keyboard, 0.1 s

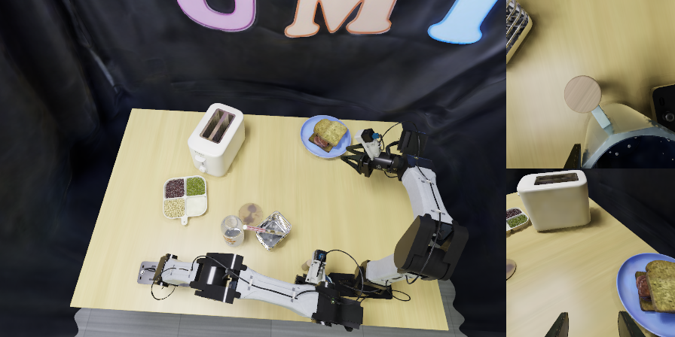R 315 785 462, -75 44 49, 56 2 83, 41. L 179 913 89, 8 90 43, 97 3 -24, 13. Camera 1002, 1 89 46, 100 -1 0

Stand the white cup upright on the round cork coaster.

L> a1 r18 w4 x7
